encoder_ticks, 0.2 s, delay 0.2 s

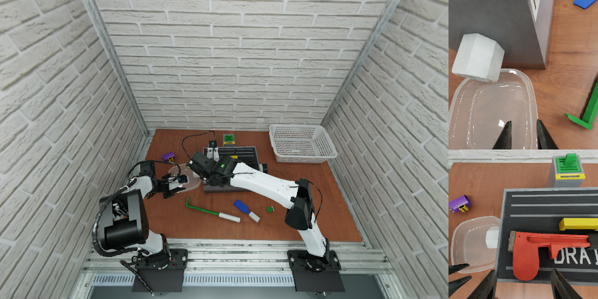R joints 65 123 122 -59 38 52, 310 114 228, 72 9 -69, 7 -100 -5, 57. L joints 16 85 42 -30 46 92, 294 263 87, 39 -64 -67, -92 -24 -31, 26. Camera -140 71 865, 65 -1 -76, 0 -100 2
2791,3445,3437,1371,2484,2635,57,2225,3013,2525,1706,2570,3090,26

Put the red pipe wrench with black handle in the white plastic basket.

2795,3464,3444,1373,2528,2636,57,2225,3013,2525,1706,2570,3090,27
